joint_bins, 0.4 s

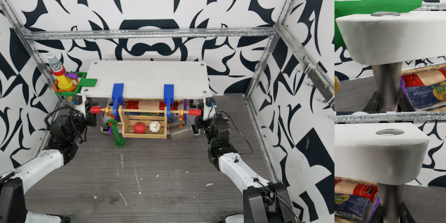R joints 10 78 41 31 1 0, 431 -228 259, 98 16 -9, 17 -99 1, 24. L joints -7 81 44 35 8 2, 448 232 259, 97 -24 -7, -24 -97 -2, 24. Camera -110 -83 889, 63 0 -77, -1 -100 -1

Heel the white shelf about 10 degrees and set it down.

131 122 112 148 133 126 0 127 123 111 149 127 129 0
